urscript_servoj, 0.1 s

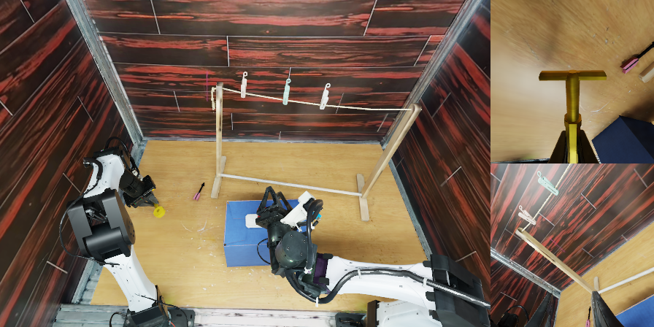R joints 75 82 48 42 68 42, 258 -13 321, 100 7 4, 8 -64 -76, 40. L joints 22 111 92 -75 19 -13, 342 380 114, 3 -32 -95, 57 -77 28, 12. Camera -101 53 893, 63 2 -78, 3 -100 0
servoj([1.3057, 1.4386, 0.8446, 0.7315, 1.1922, 0.7296]) # right
rq_move(144) # right
servoj([0.3830, 1.9412, 1.5993, -1.3140, 0.3290, -0.2343]) # left
rq_move(221) # left

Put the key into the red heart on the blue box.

servoj([1.3556, 1.5247, 0.8639, 0.8669, 1.0563, 0.6067]) # right
rq_move(142) # right
servoj([0.3329, 1.8128, 1.5632, -1.3763, 0.4674, -0.4280]) # left
rq_move(255) # left
